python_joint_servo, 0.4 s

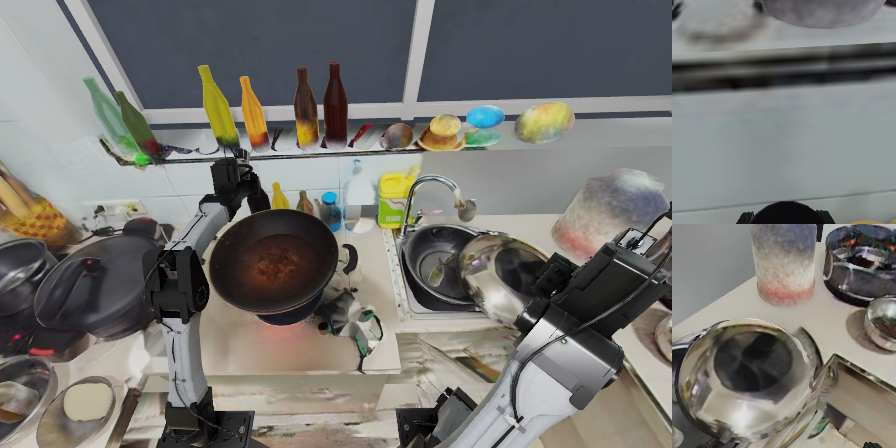R joints -50 48 84 -61 1 0, 144 -453 399, 57 -70 -43, -77 -64 1, 69. L joints -3 127 115 -10 1 1, 654 241 246, 93 -8 -36, -9 -100 -1, 29. Camera -104 -49 812, 69 1 -72, -1 -100 -3
right.servo_j([-0.873, 0.840, 1.466, -1.071, 0.010, 0.000])
right.gripper.move(0.069)
left.servo_j([-0.050, 2.214, 2.002, -0.166, 0.024, 0.026])
left.gripper.move(0.029)

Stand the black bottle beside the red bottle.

right.gripper.move(0.070)
left.servo_j([-0.041, 2.194, 1.953, -0.078, 0.002, -0.001])
left.gripper.move(0.017)
